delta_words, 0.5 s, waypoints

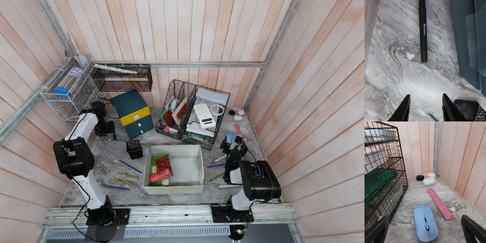R 307 764 483, 33 10 94, 94 5 -34, 97. L -446 772 538, -8 97 22, 94 0 33, 43. Camera 886, 0 77 63, 100 0 0

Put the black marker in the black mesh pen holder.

R right 0 L left 17 down 28 away 37 tipaway 2 ccw 3 close 1
